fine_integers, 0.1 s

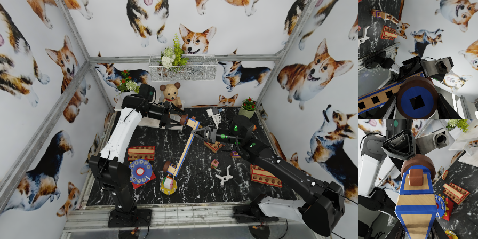R 256 -5 356, 25 96 -8, 64 -23 -73, 31. L 306 49 385, -11 -96 -26, 32 -28 90, 51. Camera -130 71 884, 65 -2 -76, -3 -100 0
25582,-498,35613,-16567,-4157,-7613,3127,30630,4898,38532,18338,2221,-3305,5062

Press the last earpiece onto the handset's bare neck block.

25870,-486,34768,-16815,-3969,-7462,0,29795,4457,39188,18167,2088,-3520,900
